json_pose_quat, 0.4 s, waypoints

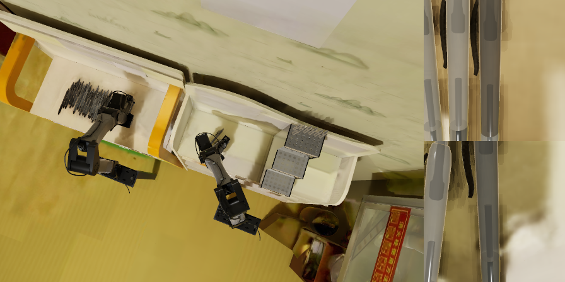R 239 -102 2, 14 -7 -99, -32 -95 3, 10. L 251 361 17, 12 5 -99, 4 -100 -5, 15. Camera 112 -140 1508, 13 5 -99, 36 -93 0
{"right": {"position": [0.239, -0.102, 0.002], "rotation": [0.025, 0.984, -0.163, 0.073], "gripper": 0.010}, "left": {"position": [0.251, 0.361, 0.017], "rotation": [0.026, -0.998, -0.017, -0.059], "gripper": 0.015}}

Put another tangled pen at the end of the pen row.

{"right": {"position": [0.243, -0.096, 0.024], "rotation": [0.014, 0.983, -0.165, 0.083], "gripper": 0.003}, "left": {"position": [0.253, 0.361, 0.036], "rotation": [0.025, -0.998, -0.015, -0.058]}}
